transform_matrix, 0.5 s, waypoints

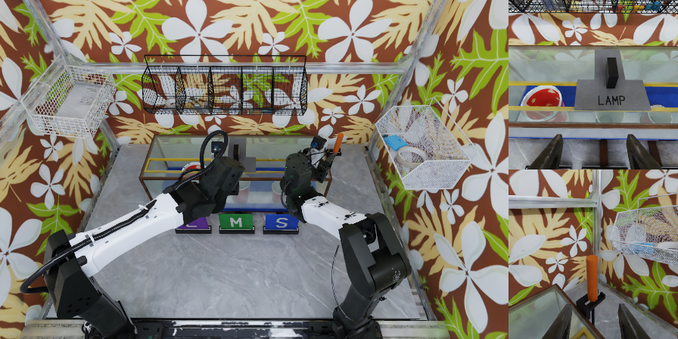R 452 -280 282, 72 -69 0, -69 -72 -1, 43. L 375 36 282, 86 -1 -51, -1 -100 0, 55. Camera -118 -54 895, 63 0 -77, -1 -100 0
right matrix: -0.004 -0.693 0.721 0.452 -0.004 -0.721 -0.693 -0.280 1.000 -0.006 0.000 0.282; gripper: 0.043
left matrix: 0.507 -0.015 0.862 0.375 -0.004 -1.000 -0.015 0.036 0.862 0.004 -0.507 0.282; gripper: 0.055

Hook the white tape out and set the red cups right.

done
